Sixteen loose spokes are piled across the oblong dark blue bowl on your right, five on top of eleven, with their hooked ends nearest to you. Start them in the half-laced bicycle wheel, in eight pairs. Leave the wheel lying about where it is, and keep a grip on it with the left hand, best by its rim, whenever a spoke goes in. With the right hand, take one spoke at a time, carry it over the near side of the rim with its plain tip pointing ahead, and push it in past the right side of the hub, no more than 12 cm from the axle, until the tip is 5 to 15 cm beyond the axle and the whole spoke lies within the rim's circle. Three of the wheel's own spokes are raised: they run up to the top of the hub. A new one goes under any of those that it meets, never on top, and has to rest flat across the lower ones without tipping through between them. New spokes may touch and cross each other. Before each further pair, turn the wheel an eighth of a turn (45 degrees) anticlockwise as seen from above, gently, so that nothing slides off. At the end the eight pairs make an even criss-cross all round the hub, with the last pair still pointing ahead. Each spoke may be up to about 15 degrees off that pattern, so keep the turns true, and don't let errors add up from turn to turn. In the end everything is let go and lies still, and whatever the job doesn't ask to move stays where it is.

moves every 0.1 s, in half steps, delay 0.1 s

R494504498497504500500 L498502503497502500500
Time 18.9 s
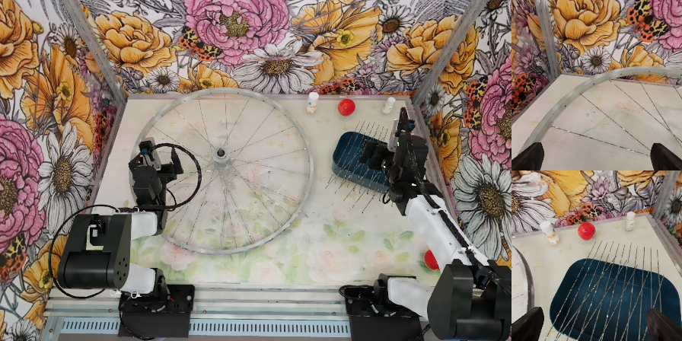C559 R593682381506550586598513486092 L430694385485518597599497516092

R487508494494506501500 L494502508493504502500
R473518486486516502485 L490504520485508503493
R462526480480524502485 L481502531481512505493
R459532475476534504481 L478496541478516506491
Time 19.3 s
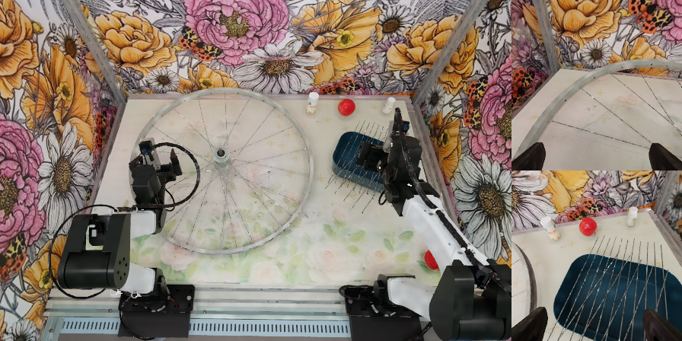C559 R589685380507554584598512484082 L429697386486524596599499515087

R463530476475542503488 L481502541474520507495
R470526474475546503483 L485512539468524508492
R475526473476546501489 L489524537464524507494
R481526470477546500485 L488530534461526508491
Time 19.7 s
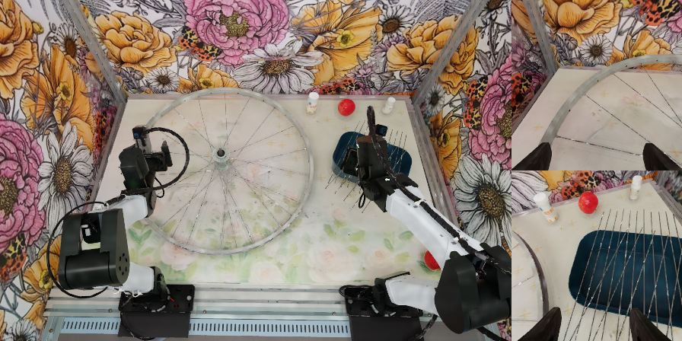C559 R578690377515565575595511471059 L424695393491533594600503509078

R482526468477546500490 L487532533461526508494
R480526467477544500485 L485528532462524506491
R479524468478542498490 L485528529462524506494
R479524466478542498485 L486526527462524506492
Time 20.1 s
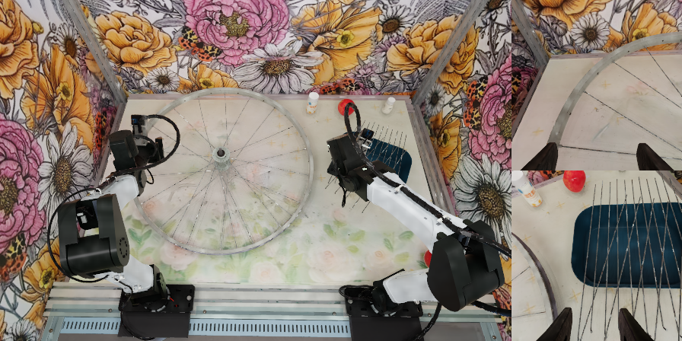C559 R571695373525574563589508455040 L420697399498548587600506499067

R477526464477540497490 L485526526462524506495
R476526463477540497485 L483526525462524506492
R477528461478538496490 L483526522463524504494
R480534461482532494493 L484526520463522504492
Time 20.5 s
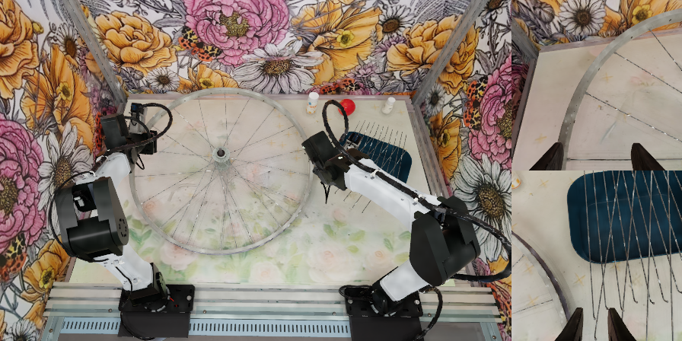C559 R563700370531581549581504442021 L417699406504562578599509488057

R484540462488524493500 L484524518466522504494
R497528472492518491500 L492522507473516502500
R505516481496512492500 L492520504473516502495
R509508489497510490500 L489520507473516502500
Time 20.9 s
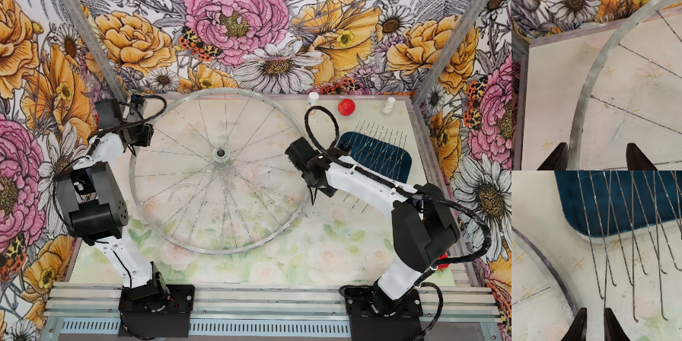C559 R558706366535584541575501434016 L414701410508572569597510479050

R511502493499506492500 L484516518473518502493
R512502491497504490500 L483516515473516502495
R512498494499502489500 L489516501477514500500
R512498494499502489500 L492516497478512498500
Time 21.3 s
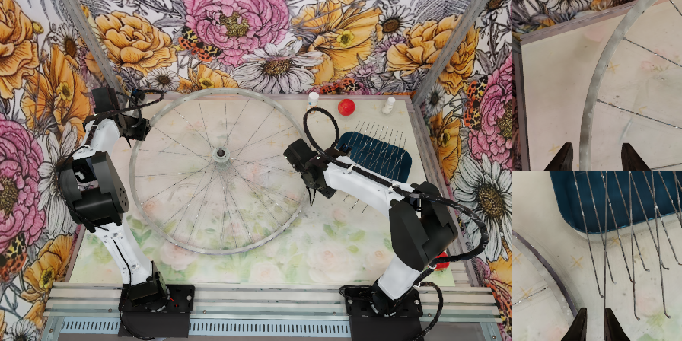C559 R558707366535584541573502432016 L411702415510579560595510472042

R513498493499502489500 L494516495480510500500
R513498493499502489500 L492514504481510498500
R512498494497502490500 L494512501484508498500
R510498497499502492500 L493512499486508499495
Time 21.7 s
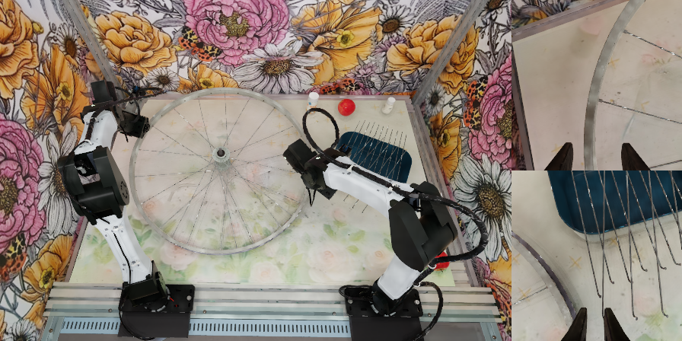C559 R558707365537584540573500432016 L410703416511584554594508467042

R506498499 L492512497486506499495
R502496501 L491510498488506499500
R498494503 L492510497490504500500
R498496503 L493510492491502498500
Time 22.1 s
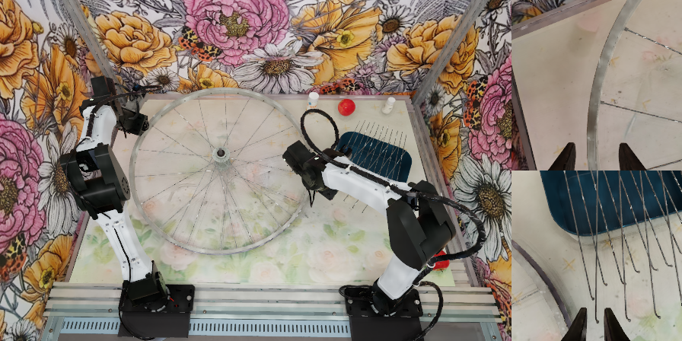C559 R560707365540583539573497431016 L409704417513586550593507464038

L495508493494502498500
L494506495
L492504497
L494504498
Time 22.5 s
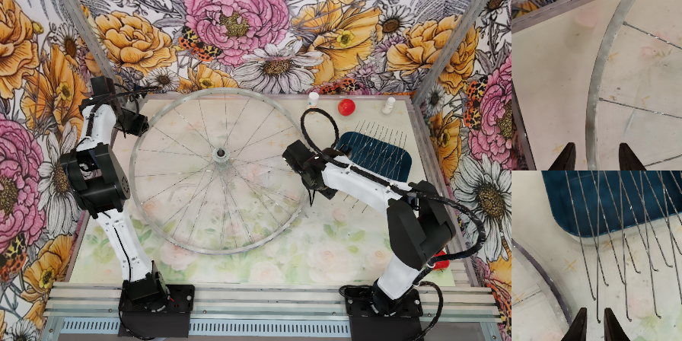C559 R559706365540582540573498431016 L409705416513587547593506463038

hold
hold
L504500501
L503498502
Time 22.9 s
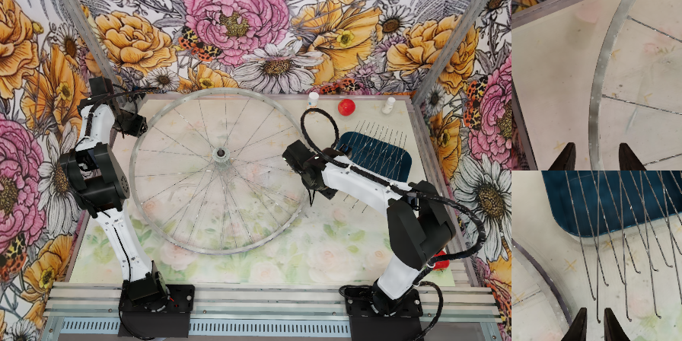C559 R559706365540582540573498431016 L408705416513588546593506463038

L503498502
hold
hold
hold
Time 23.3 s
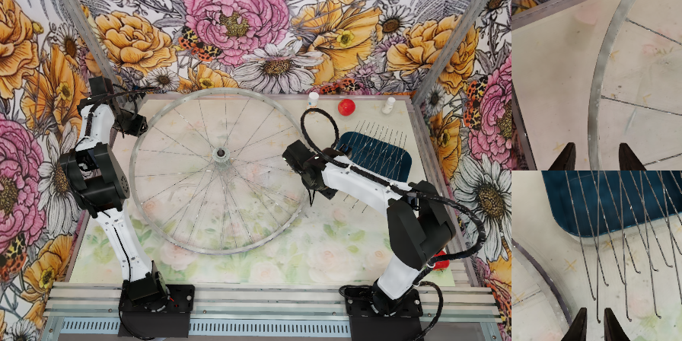C559 R559706365540582540573498431016 L409705416514587547593505463038

R497516498 L498510506
R497532495 L495518509
R498536493 L494528511
R502538491 L494532511
R502532494 L494530511
